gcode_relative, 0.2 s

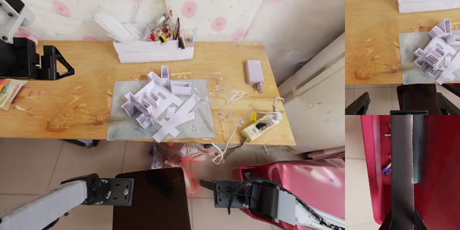R -67 -487 359, 1 -24 -97, 17 -96 24, 25. L 271 287 1046, 47 -3 -88, -3 -100 3, 92. Camera 56 -1 1291, 40 1 -92, 2 -100 -1

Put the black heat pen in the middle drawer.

T1 G91 G1 X-0.1 Y0.1 Z-4.5 A0.0 B0.0 C0.0 S0.0
T2 G91 G1 X0.0 Y0.0 Z0.0 A0.0 B0.0 C0.0 S92.9
